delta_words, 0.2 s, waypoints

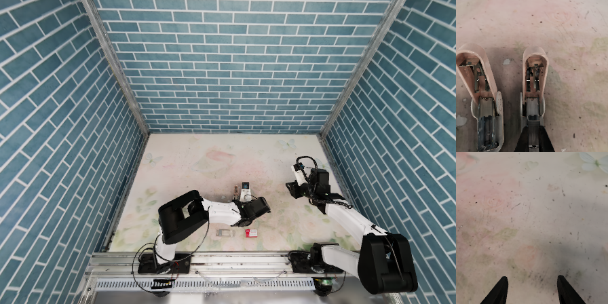R 317 785 453, -26 68 68, 94 1 35, 49. L 99 847 386, 13 72 69, 99 -11 -7, 11. Camera 884, 1 77 63, 100 -1 0

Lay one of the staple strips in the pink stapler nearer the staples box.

R right 0 tipaway 0 close 1 L left 5 down 1 near 1 tipleft 1 close 2
